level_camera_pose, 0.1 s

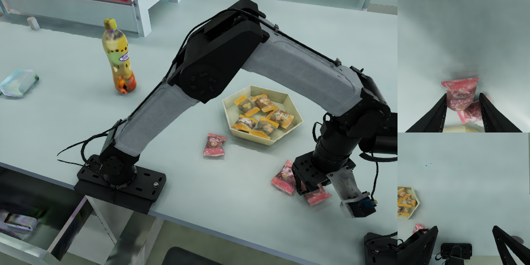R 533 244 401, 14 89 43, 95 0 -30, 95. L 244 527 325, -3 100 1, -91 -2 -41, 54. Camera 551, -1 73 68, 100 1 0
R633561350514589543595500470095 L561632331497600501409498459054

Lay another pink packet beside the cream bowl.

L562634331499600501409499459049
